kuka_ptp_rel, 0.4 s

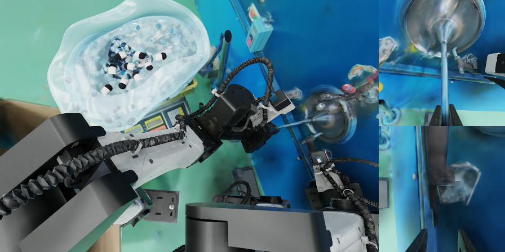R joints -87 56 14 -18 -31 -100, 99 -348 545, 55 -39 -74, 19 -81 56, 33. L joints -46 89 31 28 31 -1, 207 -188 616, 15 -89 -43, -92 -28 27, 8. Camera 52 -2 1071, 32 6 -95, 7 -100 -4

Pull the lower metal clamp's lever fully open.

R: PTP_REL {A1 0.40, A2 0.01, A3 -0.27, A4 0.76, A5 0.31, A6 0.54}
L: GRIP(0.0)
